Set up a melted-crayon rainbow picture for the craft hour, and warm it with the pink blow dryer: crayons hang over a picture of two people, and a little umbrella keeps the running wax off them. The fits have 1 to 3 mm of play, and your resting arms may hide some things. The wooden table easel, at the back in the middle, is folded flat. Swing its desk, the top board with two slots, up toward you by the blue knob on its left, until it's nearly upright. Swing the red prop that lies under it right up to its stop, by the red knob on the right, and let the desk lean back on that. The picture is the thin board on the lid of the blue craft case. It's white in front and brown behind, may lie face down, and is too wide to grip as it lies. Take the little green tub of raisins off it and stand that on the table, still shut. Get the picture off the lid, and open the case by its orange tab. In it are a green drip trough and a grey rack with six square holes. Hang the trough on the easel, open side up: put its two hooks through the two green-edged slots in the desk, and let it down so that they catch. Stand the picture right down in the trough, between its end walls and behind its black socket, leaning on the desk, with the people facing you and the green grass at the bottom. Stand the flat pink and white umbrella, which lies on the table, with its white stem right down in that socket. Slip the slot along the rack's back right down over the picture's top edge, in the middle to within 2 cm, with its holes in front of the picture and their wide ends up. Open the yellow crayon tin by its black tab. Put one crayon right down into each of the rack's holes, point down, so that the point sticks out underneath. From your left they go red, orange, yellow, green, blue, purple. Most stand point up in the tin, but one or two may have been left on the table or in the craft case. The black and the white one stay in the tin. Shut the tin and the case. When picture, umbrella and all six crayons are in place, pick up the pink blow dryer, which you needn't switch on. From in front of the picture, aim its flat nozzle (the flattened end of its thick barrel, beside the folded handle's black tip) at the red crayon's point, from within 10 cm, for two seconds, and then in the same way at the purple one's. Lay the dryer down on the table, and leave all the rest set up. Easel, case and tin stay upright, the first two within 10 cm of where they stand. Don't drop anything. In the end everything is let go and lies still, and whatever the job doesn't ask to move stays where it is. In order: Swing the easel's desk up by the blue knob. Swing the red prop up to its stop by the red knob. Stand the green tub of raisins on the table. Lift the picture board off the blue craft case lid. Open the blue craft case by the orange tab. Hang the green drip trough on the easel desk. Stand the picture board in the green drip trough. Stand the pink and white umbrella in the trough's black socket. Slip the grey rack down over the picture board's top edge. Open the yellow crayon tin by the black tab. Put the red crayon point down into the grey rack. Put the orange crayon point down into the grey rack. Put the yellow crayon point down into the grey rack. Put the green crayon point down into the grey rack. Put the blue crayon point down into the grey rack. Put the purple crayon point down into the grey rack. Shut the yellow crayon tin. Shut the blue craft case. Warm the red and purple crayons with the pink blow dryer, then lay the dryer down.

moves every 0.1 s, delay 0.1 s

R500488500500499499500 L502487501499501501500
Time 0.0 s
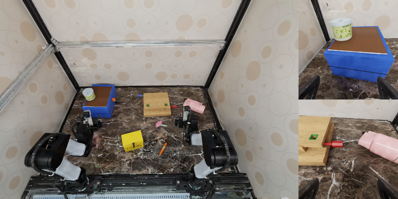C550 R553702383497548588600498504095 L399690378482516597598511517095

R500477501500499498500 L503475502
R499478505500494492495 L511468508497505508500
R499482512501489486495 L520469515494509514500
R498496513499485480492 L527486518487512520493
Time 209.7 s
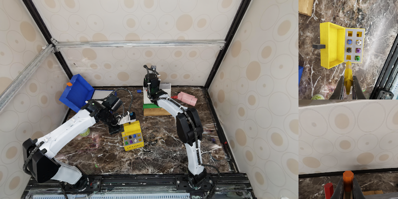C550 R497653432499524597600508499015 L459674341532594510529501404013

R496511502488494491490
R498511500491495494490
R500510498494497496490
R500506499496497498490
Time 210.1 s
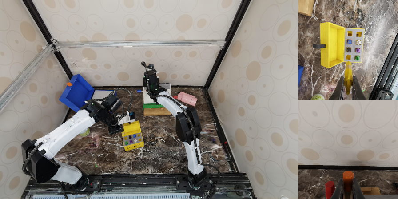C550 R496655433497533594600501503015 L459674341532594511529501404013

R500503500498498499490
R501502501
hold
hold
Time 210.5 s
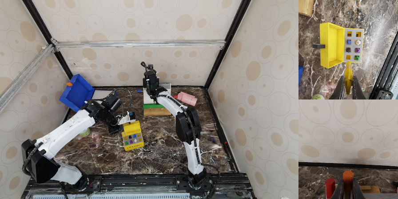C550 R496656433496535594600499505015 L459673341532594510529500404013

R501498501
R500498501
R500498501
R500498501
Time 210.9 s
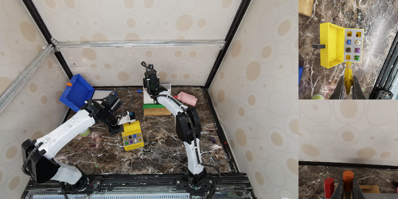C550 R496656433495536593600499506015 L459673341532594510529500404013

hold
hold
R500502499 L501494506504496495490
R499504497 L502488512507491491490
R499507496 L503482518510488486490
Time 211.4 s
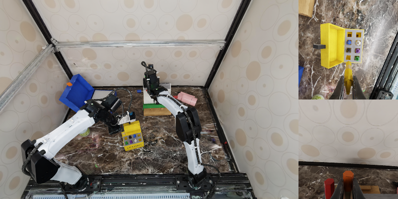C550 R496656433495536593600499506015 L459672342534593512530502405013

R498509495499500500490 L503483521511485484490
R498511493 L505484524510484482490
R498514492 L507485525510484481490
R499514493 L508482528511485480490
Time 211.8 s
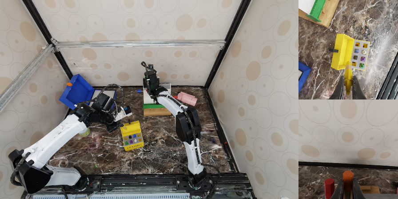C550 R496656433495534594600500505015 L459664347547583530545507411013

R500514493 L508481528512485479490
R500514494497500499514 L509479529512486478490
R499514494497500499510 L509479530513487477490
R499514494497500499507 L509478532513488476490
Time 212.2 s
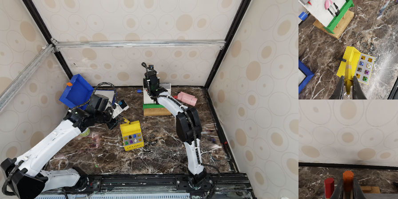C550 R496657432495534594600500505020 L461659353555571543556507417013

R499510495 L509479532514489476490
R500502484 L509479532514490475490
R500491474 L509478532515490474490
R500477465500500504500 L508478532516491473490
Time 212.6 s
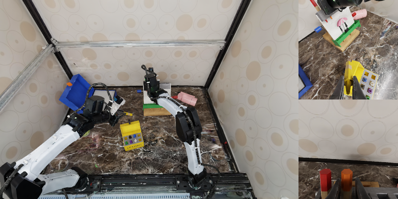C550 R497662431496538593600498506024 L462656360563554556565502424013

R499470460499501507500 L507477532517492473490
R498461467497503515500 L507476531518493472490
R499456475496504521500 L507475531519494472490
R498457479493505524500 L507478531519495472490
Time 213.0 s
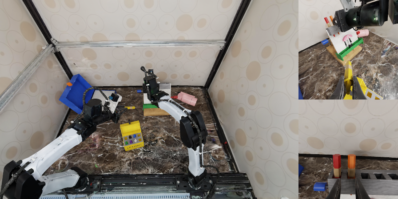C550 R495657421493540591600504506024 L464653368568532566571495430013

R495457479492505526500 L505482531518496472490
R491460473491504527500 L504483529518498472490
R489463468490503528500 L502480526520499472490
R486467463488502528505 L502477523520500473490
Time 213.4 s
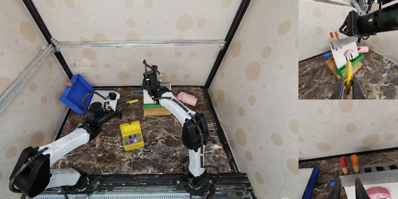C550 R493649417488546588597526499024 L466652377570508571571486431013

R485468462488502528505 L500477519520501474490
R485470461487503527505 L498477510517501480490
R485472460486503527500 L496480502513500486490
R486472459486504526500 L495482496509499491490
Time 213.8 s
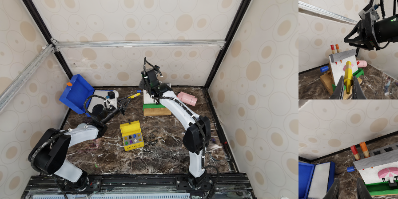C550 R488644408479553582587548492029 L468650384570486570568481429013

R487472459485505526500 L495489496506499495490
R488474460485506525500 L496498498503499497490
R489476461484506525500 L497502499
R491483464483507524505 L497503500
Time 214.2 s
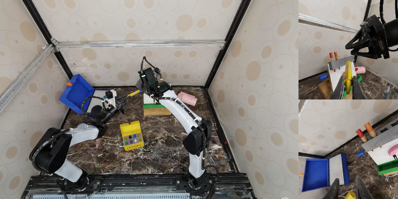C550 R483640398470559575574564479029 L468645383569477569566482427013

R493488467483508523505 L498504501
R496488475488507517500 L499506502
R498490479489507515500 L499506503
R499490482491506514500 L499505502
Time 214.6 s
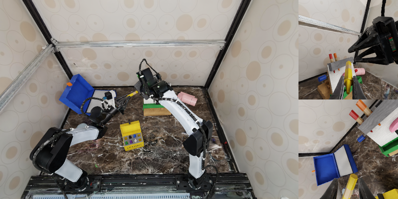C550 R480641391465566567559571461034 L467645383569476568566483427013

R499490484492506514500 L499502502
R499489485494505512500
R500491485494504510500
R500494486494504509500
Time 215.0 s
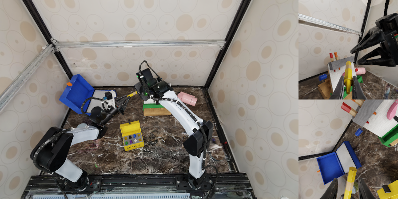C550 R479641390462567564549573453034 L467646383569476568566482427013

R499496486493504509500
R499498485493504509500
R500495486495503507500
R501492488497502505500
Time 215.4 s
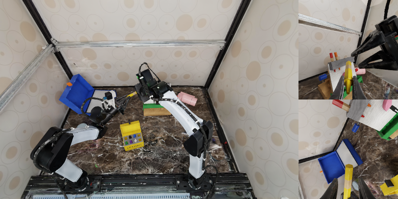C550 R479644388461569561543573446034 L467646383569476568566482427013

R501488490499501504500
R502487491
R502487491
R502487492
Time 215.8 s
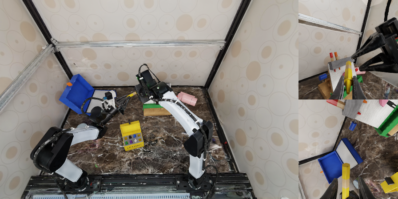C550 R478644387460569560540572443034 L467646383569476569566482427013

R502487493
R502490495
R501494498
R500498500
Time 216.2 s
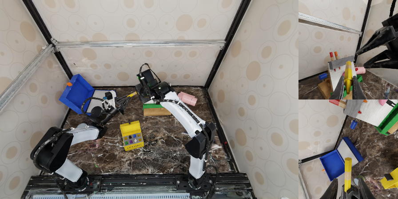C550 R479641385459568560539573444034 L467646383569477569566482427013

hold
hold
hold
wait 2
R499501501
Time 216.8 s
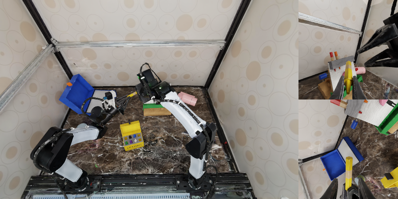C550 R479641385459568560539573444034 L467646383569477569566482427013

R499502501
R499502501
R499502501
R499502501
R499502501
R499503501
R499503501
R500503501
R496510507
R493515512
R492516513
R492517514
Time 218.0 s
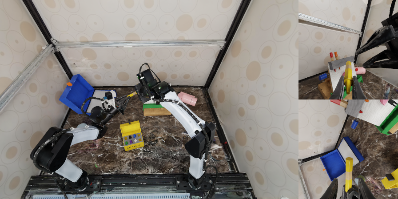C550 R478642386459568560539573444034 L467646383569477569566482427013

R493513514
R494511514
R496509511
R496509510
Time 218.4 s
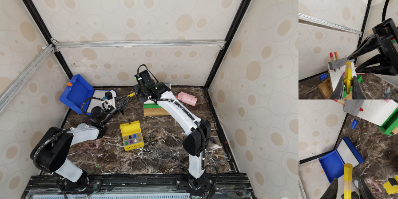C550 R476646389459569560539573444034 L467646383569477569566482427013

R497507509
R497508510501501500500
R496510511
R496510511
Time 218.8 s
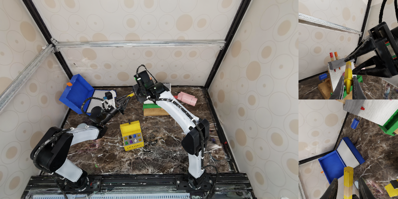C550 R474648390458569560539573444034 L467646383569477569566482427013

R498507510
R500503508
R501500507
R501499506
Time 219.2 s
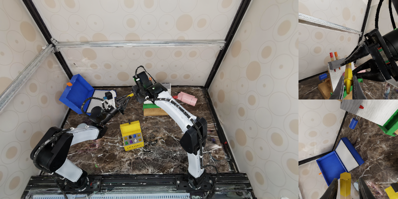C550 R474650391459569559540572443034 L467646383569477569566482427013

R501499506502501501492
R501500506501501501492
R502500505501501500484
R502502504500501500484
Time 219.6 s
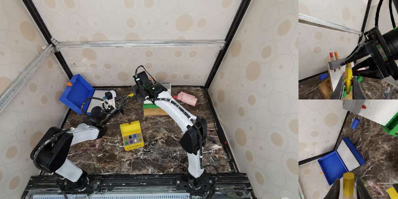C550 R473649392458568560539573444024 L467646383569477569566482427013

R502502503500501500486
R501502502500500500490
R502502502500501500491
R502502502500500500495
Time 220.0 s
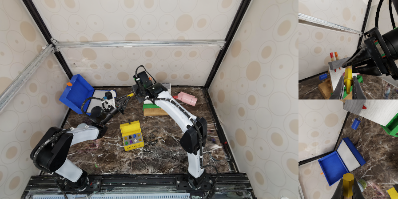C550 R473649392458568560539573444013 L467646383569477569567482428013

R501502502500500499495
R501502502500500499495
R502502501
R502501501
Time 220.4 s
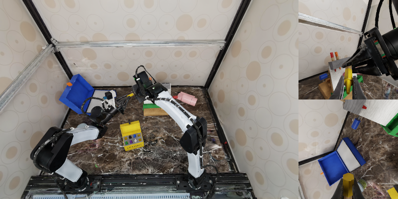C550 R473649392458568560539573444013 L467646383568477569567482428013

R502501501
R502501501
R502501501
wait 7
L500500499500500500524
L500500499500500500524
L500500499500500500519
R495499495
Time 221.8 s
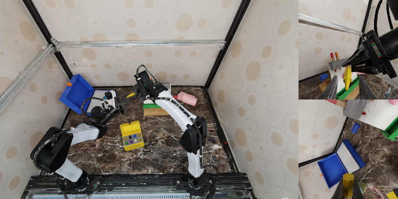C550 R476650395460568561539573444013 L467646383568476569567482428035

R492497492
R492497492
R493498493
R495497494
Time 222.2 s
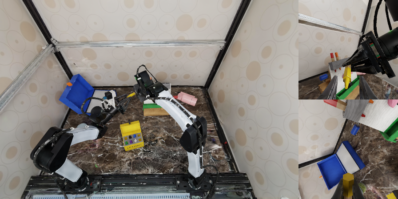C550 R475650394461568561540573444013 L467646383568476569567482428035

R497498496 L491505491
R499497498 L483508482
R499497498 L479514473495499502500
R499497498 L481514469492499504500
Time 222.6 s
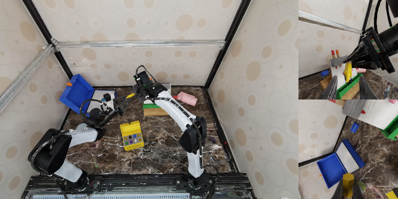C550 R474650394460569561540573444013 L464648380568478570568481429035

R506494506506499499490 L491518469486500508500
R513492514513498495490 L497528473479500512500
R520489521519498491490 L501541477474499516500
R525480527525498489490 L503554478470499519500
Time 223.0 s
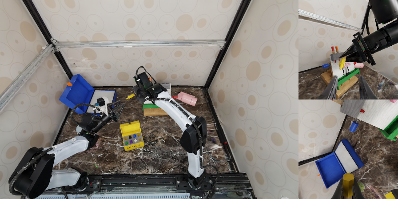C550 R475653394460569561543572446013 L460646370568485571568479430035

R530471534529499488490 L501561479468498522496
R532466536531499487490 L499560479468498523500
R532466536531500485490 L498554478471498524500
R531467534530501484490 L497547476474499525500
